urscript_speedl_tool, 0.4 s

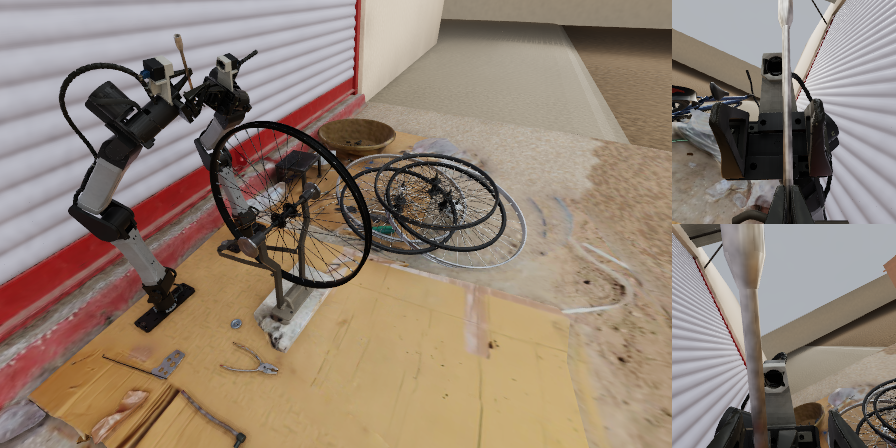R -330 173 779, 61 -44 66, 79 44 -43, 54. L -349 212 808, -30 -33 -90, -81 -42 42, 5. Camera 887, 0 61 79, 100 0 0

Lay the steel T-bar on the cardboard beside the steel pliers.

speedl(in_tool([0.001, 0.000, 0.001, 0.00, 0.00, 0.00]), a=5) # right
rq_move(108) # right
speedl(in_tool([0.000, 0.000, 0.000, 0.00, 0.00, 0.00]), a=5) # left
rq_move(255) # left
